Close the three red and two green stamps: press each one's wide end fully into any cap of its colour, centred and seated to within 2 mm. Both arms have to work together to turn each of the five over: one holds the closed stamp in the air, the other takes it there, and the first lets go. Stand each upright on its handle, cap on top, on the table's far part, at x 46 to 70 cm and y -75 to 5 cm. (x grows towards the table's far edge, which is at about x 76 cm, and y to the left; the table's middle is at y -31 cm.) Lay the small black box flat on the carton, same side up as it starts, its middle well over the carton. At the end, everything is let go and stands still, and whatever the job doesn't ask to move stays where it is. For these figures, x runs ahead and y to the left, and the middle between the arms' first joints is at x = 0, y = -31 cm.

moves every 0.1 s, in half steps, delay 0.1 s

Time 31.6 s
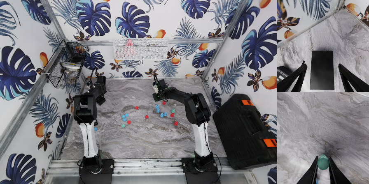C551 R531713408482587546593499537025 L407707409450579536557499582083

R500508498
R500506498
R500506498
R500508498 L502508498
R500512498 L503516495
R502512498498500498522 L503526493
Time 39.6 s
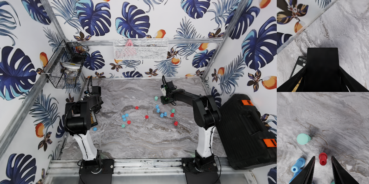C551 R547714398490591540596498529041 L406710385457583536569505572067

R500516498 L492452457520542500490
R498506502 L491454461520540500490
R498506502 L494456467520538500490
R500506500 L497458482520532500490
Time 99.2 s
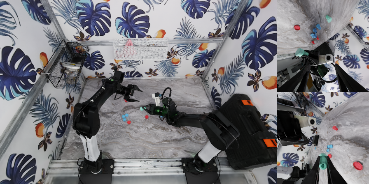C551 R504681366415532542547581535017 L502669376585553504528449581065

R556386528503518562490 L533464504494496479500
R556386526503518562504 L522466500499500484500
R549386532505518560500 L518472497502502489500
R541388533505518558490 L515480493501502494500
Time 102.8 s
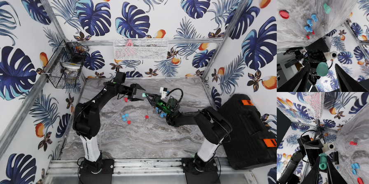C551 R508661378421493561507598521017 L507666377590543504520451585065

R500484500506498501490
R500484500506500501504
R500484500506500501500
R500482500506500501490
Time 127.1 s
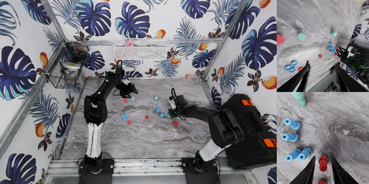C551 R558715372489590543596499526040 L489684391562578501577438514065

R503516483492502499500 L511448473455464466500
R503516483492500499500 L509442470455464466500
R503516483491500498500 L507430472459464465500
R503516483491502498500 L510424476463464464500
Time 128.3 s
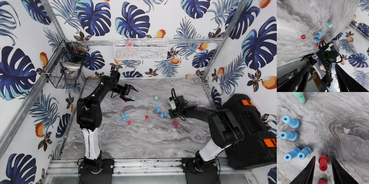C551 R558716371490590542596499526040 L493674381583555498539444573065

R502510489 L501448496481480475500
R502510489 L501452496479480475500
R502510489 L501452496482484477500
R502510489 L502452502486486478500
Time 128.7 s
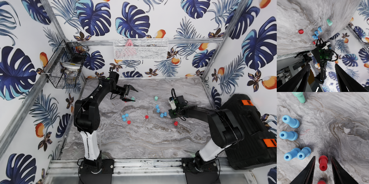C551 R558716371490590542596499526040 L494672379587550501529449581065

R502510489 L500458502491490483500
R502508489 L498462500495494487500
R501506492 L498464500500496488500
R501504496 L498466498500498488500
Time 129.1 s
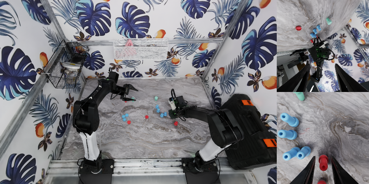C551 R559717370490591541597499526040 L494671380588547503523452585065

L495466497500498490500
L495466497500500490500
L495466497502500489500
L495466497500500490500
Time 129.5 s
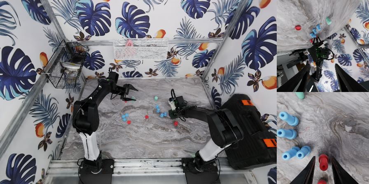C551 R559717370490591540597499526040 L494670380588547503522452585065

R500500498500500500470 L495466497500500490500
R500500498500500500470 L495468497500500490500
R500500500500500500484 L495468497500500490500
R502502498498500500494 L495468497500500490500
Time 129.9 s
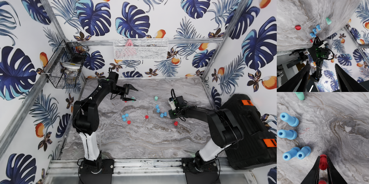C551 R558717370490591541597499526017 L494670380588547503522452585065

R502502498498500500494 L495468497501500492500
R502502498498500500494 L495468497501500492500
R502502498 L497470496501500492500
R502502498 L499472496501500492500
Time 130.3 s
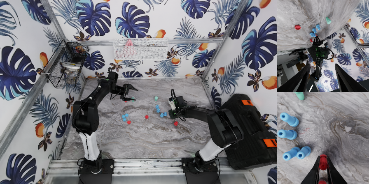C551 R558717370490591541597499526017 L494670380589546503522452585065

R502502498 L499472496501500494500
R502502498 L498474498501500494500
L498474498501500494500
R501502496 L498476498501500494500
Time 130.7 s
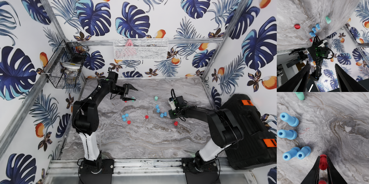C551 R558717370490591541597499526017 L494669380589545503521452585065

R501488496 L498476498501500494500
R501474496 L498476498501500494500
R501434496498496500490 L498476498501500494500
R500396498500490500490 L498476498501500494500
R470374505506482501504 L498478498
R442374507509474502500 L500482498
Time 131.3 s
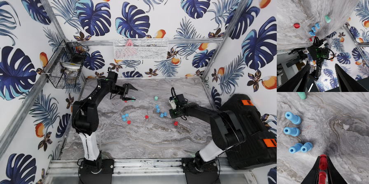C551 R559710369491592537596499527017 L494668380590544503521452585065

R422420496504472501490 L500488500
R408460486500472500490 L500494502
R410480488500476502504 L500496502
R410488496502478502500
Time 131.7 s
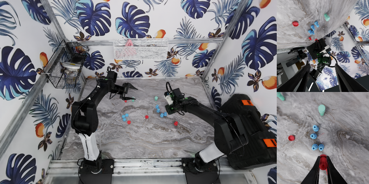C551 R547699368486592537592498540017 L494667379590542503520451585065

R409484505505482503490
R408478511507484505490
R405476513507484505504
R405476513509484504500
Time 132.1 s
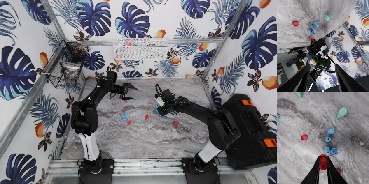C551 R533700366482593533586499551017 L494666379590542503520451585065

R406478511509484504490
R408484509507484505490
R410490510507486505504
R417494511507486505500
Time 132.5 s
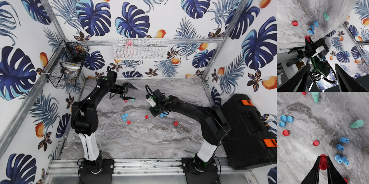C551 R519700365478593531581499559017 L494666379591542503520451585065

R441490511507492505490
R462500513509494504490
R475506517509496506504
R475514519509496506500
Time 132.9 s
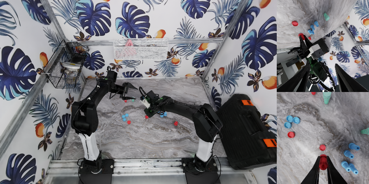C551 R511703365477593529577499563017 L494666379591542503520451585065

R479520516509496506490
R482518511509496504490
R482512511509496506504
R480506514509496506500
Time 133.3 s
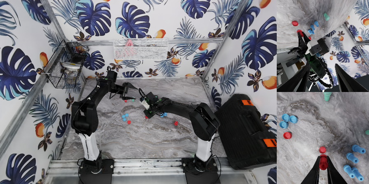C551 R511707365477593529577499563017 L494666379591542503520451585065

R480502514509496506500
R482504511509496506490
R483506509507496505490
R485506509507496505504
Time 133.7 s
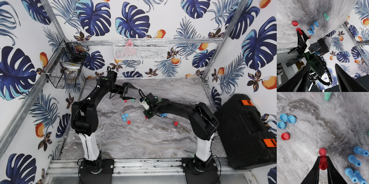C551 R510710365477593529577499563017 L494666379591542503520451585065

R484502511507496505500
R483496509509496504500
R484492511509496506490
R485492509507496505490
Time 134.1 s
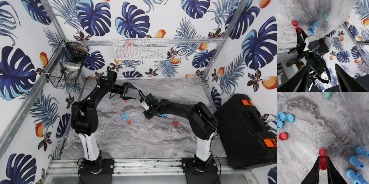C551 R510711366477593529577499563017 L494666379591542503520451585065

R485490509507496505504
R485490509507496505500
R485490509507496505500
R485490509507496505490
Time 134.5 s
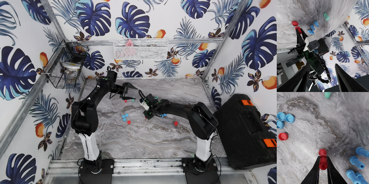C551 R510711366477593529577499563017 L494666379591542503520451585065

R485490509507496505490
R485490509507496505504
R487490508507496505500
R491492506507498503490
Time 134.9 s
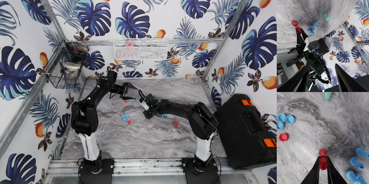C551 R510711366476592530577499564017 L494666379591542503520451585065

R495494505
R496496503502498502504
hold
hold
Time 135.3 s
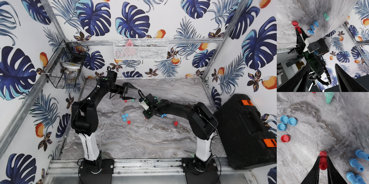C551 R509711367474591532576499564017 L494666379591542503520451585065

R500498502502500500490
R498512502
R498524502
R498530502
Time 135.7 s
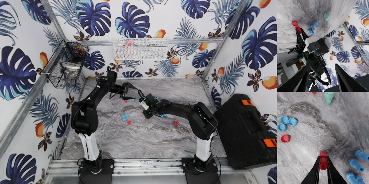C551 R508710367474591532576499565017 L494666379591542503520451585065

R500532500
R498524502
R496520503
R496518503
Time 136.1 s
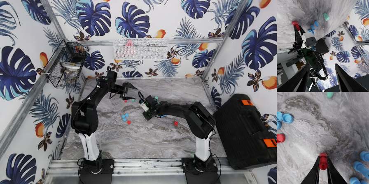C551 R508715367474591532576499565017 L494666379591542503520451585065

R500524500
R503528495
R507530493
R510536488
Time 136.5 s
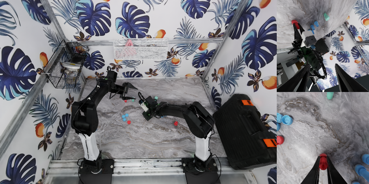C551 R507716368473590534576499565017 L494666379591542503520451585065

R515544483495500497490
R522550476493500493490
R527558471490500492490
R529560470488500488490
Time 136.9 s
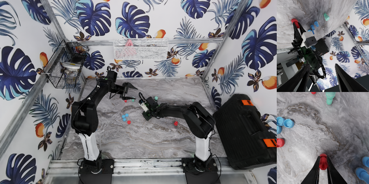C551 R506716369469588537576499565017 L494666379590542503520451585065

R527558471485500486490
R524544475485500486490
R519528480485500484490
R515506483485500484504 L510502498
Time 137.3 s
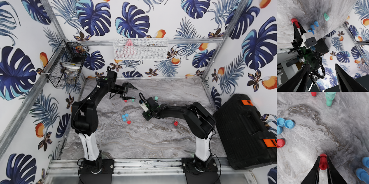C551 R506716369468587538576499565017 L494666379590542503520451585065

R514484485485500486500 L518502497
R514468485485502497500 L541502490
R510454490489504508490 L560502485
R508438497493510526490 L569502477
